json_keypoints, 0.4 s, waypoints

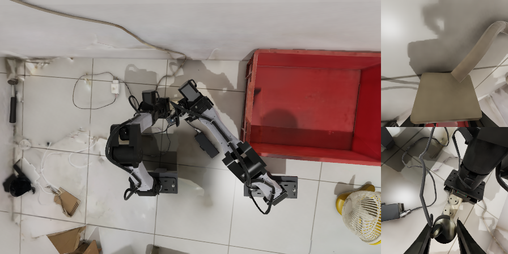R 330 135 169, -18 56 -81, 86 49 15, 35. L 365 216 27, 23 -31 -92, 97 5 23, 50. Camera 349 -30 1201, -8 12 -99, 0 -99 -12
{"right": {"points": [351.7, 67.3, 265.3, 306.6, 121.7, 164.5, 354.0, 148.5, 172.8]}, "left": {"points": [336.9, 252.9, 137.7, 398.8, 217.5, 35.0, 330.3, 214.1, 19.0]}}

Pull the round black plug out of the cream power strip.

{"right": {"points": [344.6, 43.4, 319.9, 317.9, 107.5, 221.5, 335.5, 116.5, 224.6]}, "left": {"points": [337.4, 252.9, 138.5, 406.6, 218.1, 37.5, 324.4, 213.9, 18.0]}}
